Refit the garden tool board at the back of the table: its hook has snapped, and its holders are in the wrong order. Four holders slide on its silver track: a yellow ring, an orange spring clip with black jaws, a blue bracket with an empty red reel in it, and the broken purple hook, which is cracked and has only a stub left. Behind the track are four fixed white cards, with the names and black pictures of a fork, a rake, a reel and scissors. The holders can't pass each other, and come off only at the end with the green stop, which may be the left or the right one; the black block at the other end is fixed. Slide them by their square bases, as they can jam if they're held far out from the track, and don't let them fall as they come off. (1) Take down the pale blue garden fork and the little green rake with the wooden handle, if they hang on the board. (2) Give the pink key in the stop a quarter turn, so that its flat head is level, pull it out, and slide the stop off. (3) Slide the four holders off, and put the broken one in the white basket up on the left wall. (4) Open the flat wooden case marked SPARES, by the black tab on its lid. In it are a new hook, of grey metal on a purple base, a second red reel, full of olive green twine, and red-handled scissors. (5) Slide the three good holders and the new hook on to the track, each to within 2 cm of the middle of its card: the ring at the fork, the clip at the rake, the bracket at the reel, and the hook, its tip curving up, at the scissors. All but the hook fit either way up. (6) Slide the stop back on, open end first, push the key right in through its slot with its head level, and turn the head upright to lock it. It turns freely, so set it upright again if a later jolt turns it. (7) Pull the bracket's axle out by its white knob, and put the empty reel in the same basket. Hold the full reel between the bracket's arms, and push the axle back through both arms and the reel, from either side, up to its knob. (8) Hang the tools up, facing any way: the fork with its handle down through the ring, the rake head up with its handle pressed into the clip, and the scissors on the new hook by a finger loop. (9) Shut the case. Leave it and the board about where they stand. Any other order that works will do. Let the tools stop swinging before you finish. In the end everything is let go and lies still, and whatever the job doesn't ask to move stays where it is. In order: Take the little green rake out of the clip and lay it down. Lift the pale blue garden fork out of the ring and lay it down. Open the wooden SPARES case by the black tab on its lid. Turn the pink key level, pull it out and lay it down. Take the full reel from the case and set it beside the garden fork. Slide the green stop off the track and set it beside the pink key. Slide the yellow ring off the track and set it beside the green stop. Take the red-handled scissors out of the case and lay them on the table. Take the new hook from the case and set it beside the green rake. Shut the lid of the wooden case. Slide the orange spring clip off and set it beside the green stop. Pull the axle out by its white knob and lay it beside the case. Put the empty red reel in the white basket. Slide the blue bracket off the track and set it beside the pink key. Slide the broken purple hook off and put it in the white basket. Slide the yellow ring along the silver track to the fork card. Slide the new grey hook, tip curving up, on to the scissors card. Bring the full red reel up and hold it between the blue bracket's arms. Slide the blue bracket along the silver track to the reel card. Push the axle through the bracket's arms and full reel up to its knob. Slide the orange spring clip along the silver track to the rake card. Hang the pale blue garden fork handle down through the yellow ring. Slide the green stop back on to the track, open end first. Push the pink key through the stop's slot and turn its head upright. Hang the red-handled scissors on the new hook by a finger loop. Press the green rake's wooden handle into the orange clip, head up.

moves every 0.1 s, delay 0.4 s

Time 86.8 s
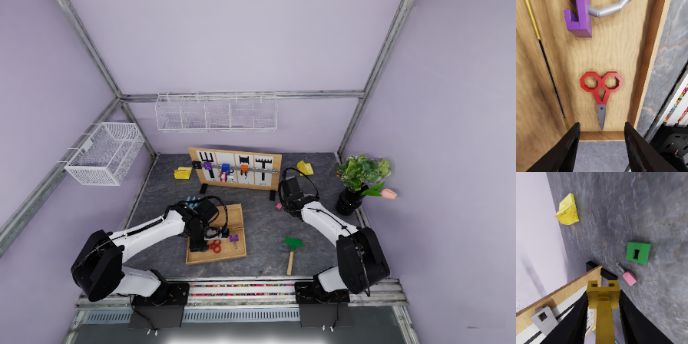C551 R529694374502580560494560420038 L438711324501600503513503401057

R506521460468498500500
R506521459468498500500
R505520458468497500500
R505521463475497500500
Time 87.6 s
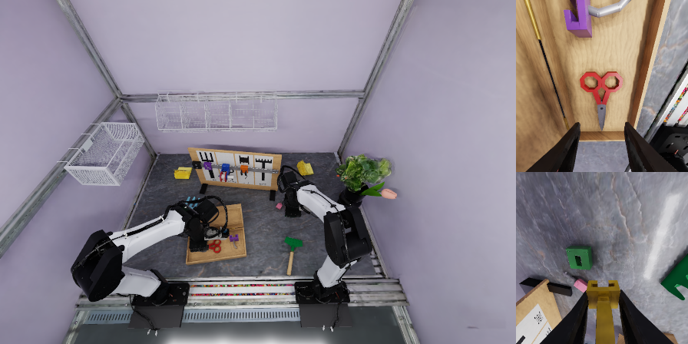C551 R529709361498600510495510401038 L438711324501600503513503401057

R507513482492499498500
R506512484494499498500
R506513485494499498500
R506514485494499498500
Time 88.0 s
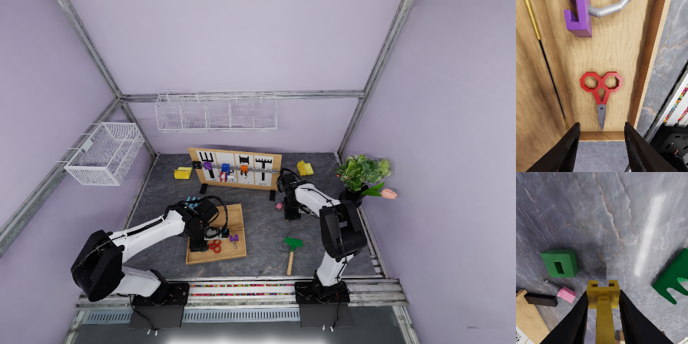C551 R529713358497600501496501400038 L438711324501600503513503401057

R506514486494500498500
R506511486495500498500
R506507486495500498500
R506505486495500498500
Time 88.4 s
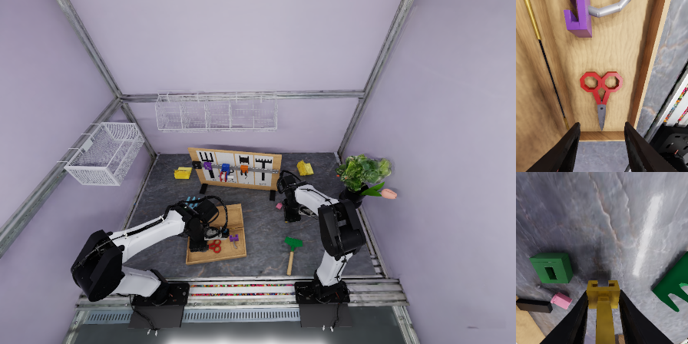C551 R529716357497600499497499400038 L438711324501600503513503401057

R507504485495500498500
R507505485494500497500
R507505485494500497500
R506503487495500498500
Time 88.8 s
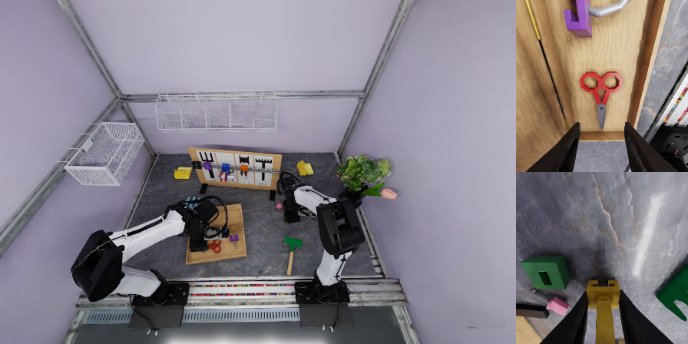C551 R529718357497600499497499400038 L438711324501600503513503401057

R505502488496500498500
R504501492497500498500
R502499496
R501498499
